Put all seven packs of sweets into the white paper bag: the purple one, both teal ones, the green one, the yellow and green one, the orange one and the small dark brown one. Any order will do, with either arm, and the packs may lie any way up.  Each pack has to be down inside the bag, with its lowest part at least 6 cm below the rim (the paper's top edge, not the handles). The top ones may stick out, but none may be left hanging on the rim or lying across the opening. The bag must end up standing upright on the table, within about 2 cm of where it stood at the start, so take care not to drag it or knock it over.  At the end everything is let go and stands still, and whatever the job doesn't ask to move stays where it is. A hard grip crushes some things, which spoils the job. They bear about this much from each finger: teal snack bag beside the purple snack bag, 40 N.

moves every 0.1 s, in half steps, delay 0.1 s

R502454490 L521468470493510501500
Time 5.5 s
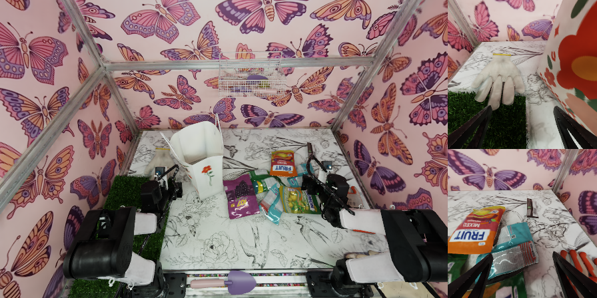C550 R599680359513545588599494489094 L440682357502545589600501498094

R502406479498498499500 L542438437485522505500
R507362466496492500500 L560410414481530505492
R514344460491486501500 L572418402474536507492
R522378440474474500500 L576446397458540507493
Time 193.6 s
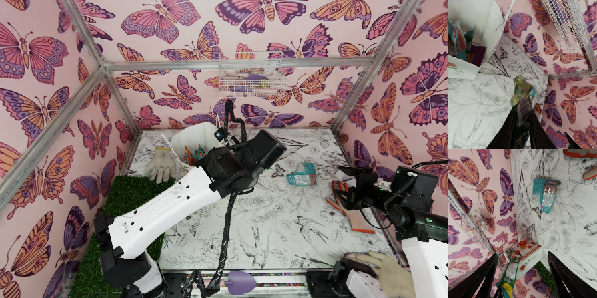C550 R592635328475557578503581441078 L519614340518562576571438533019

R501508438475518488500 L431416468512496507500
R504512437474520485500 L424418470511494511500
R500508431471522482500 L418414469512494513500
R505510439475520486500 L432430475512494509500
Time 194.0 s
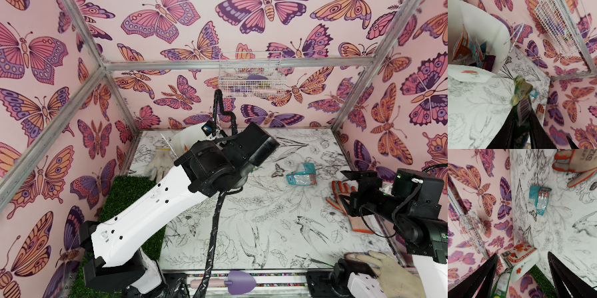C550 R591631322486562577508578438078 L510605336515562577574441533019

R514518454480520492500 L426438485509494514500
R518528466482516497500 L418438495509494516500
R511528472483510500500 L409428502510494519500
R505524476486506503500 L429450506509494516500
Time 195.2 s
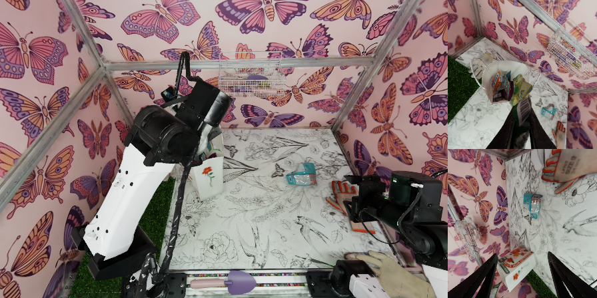C550 R592630317496567574507575434078 L482593347494563577584461538019

R497518480490500504500 L507550568500506511500
R495518481490500504500 L515550560501508507500
R495518481490500504500 L519548555505506504500
R493518480490498504500 L518542552508506501500
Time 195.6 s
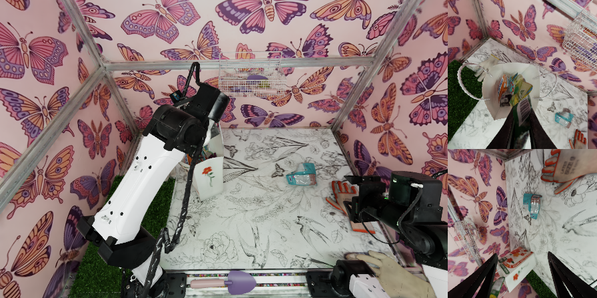C550 R592630317496567574507574434078 L480607357487569571588475540019

R493518480490498504500 L515526543510504497500
R493518480490498504500 L514528540510504497500
R493518480490498504500 L515530538510502497500
R493518480490498504500 L515524532510502497500
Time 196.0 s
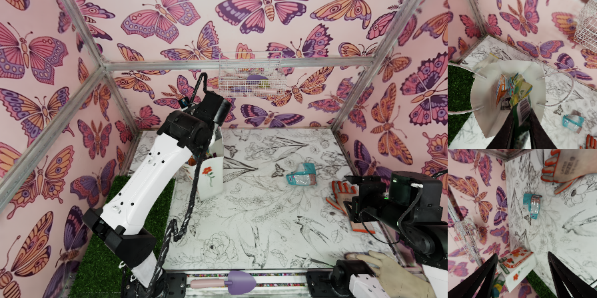C550 R592630317496567574507574434078 L481615361486571569589479540019

R493518480490498503500 L514520529510502497500
R493518480490498503500 L514518529510502497500
R492516482490498503500 L512524529507500499500
R493516484490500503500 L512514524507500499500
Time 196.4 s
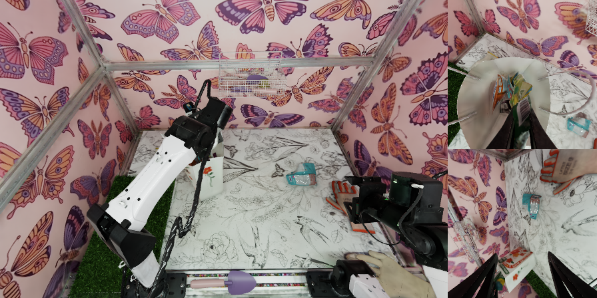C550 R592631317496567574507574433078 L482623364485572568590482540019

R494516487492500503500 L513512522507500499500
R494514487492500503500 L512512520507500499500
R496514488492500503500 L508512518507500499500
R496514488492500503500 L508512518507500499500
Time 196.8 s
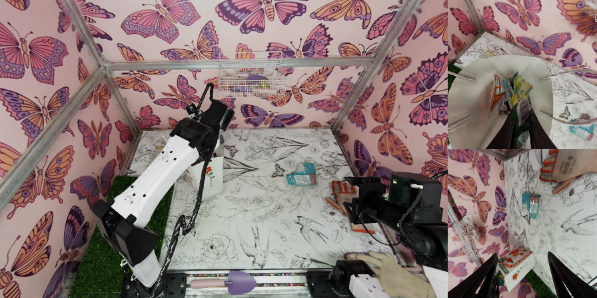C550 R592631316496568574507574433078 L483625366484572568590483539019

R496514488492500503500 L508510518507500499500
R494514487492500503500 L508510518507500499500
R494514487492500503500 L508510518507500499500
R496512490492500503500 L509508516507500499500
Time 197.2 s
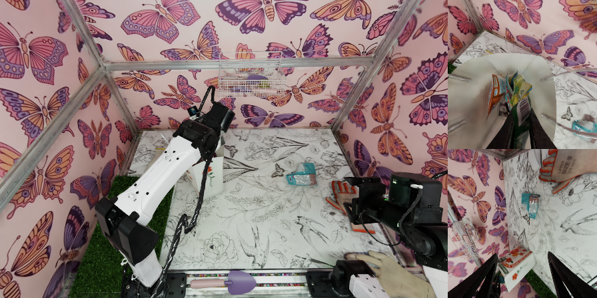C550 R592631316496568573506573432078 L483629367484572567590484540019

R497510490495500502500 L507502514507500499500
R497510492495500502500 L506496511508500497500
R497510492 L506494511508500497524
R497510492 L505494509508500497524
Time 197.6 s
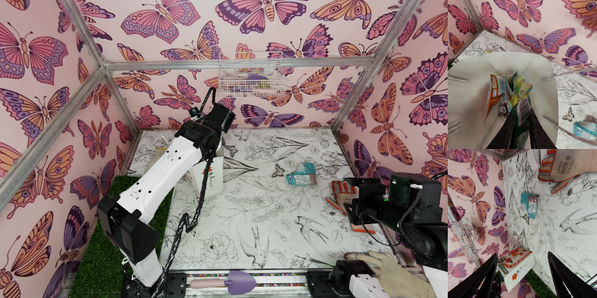C550 R592631316496568573506573432078 L483630368484573567591484539023

R497510492 L505494509507500499514
R497510492 L504496506
R497510492 L502498505
R497508492 L502496505
